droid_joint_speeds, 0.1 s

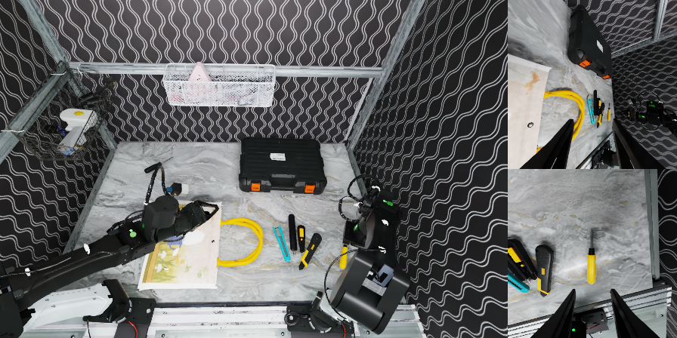R joints -30 79 57 -64 0 -12, 206 -420 100, 6 -3 -100, -30 -95 1, 46. L joints -44 62 36 -1 0 -66, 255 50 195, 64 -63 -45, 0 -58 81, 49. Camera -133 -84 893, 63 0 -78, 4 -100 3

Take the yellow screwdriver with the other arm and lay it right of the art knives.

[0.01, 0.00, -0.01, 0.00, 0.00, 0.01, 0.50, 0.00, 0.00, 0.00, 0.00, 0.00, 0.00, 0.46]
